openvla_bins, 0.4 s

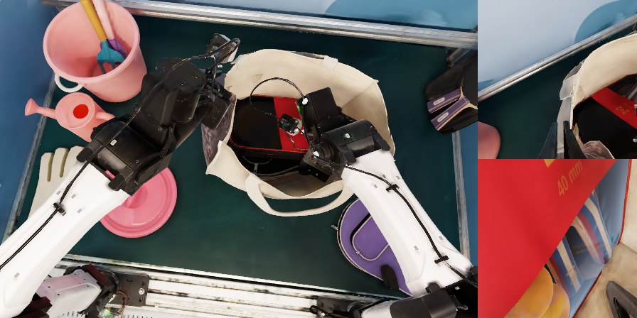R 206 -32 700, 27 -8 96, 47 -86 -20, 97. L -36 -148 557, 40 -61 68, 82 57 4, 8. Camera 803, 1 -25 -97

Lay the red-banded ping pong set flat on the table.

125 124 124 130 128 110 254 128 128 128 128 128 128 0
